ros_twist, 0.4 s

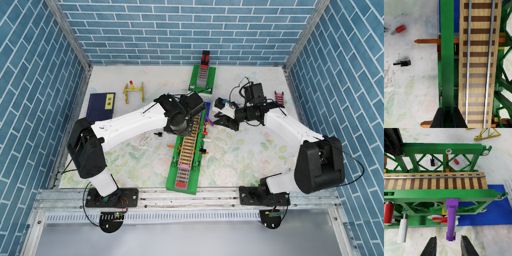R 282 -114 159, 20 76 -62, 97 -22 5, 28. L 234 36 162, 31 -5 -95, -19 -98 -1, 12. Camera -171 13 890, 49 -3 -87, -1 -100 2

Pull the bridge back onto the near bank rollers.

right_twist: {linear: {x: 0.000, y: 0.001, z: -0.001}, angular: {x: 0.00, y: 0.00, z: 0.00}}
right_gripper: {position: 0.028}
left_twist: {linear: {x: 0.000, y: 0.000, z: 0.000}, angular: {x: 0.00, y: 0.00, z: 0.00}}
left_gripper: {position: 0.000}
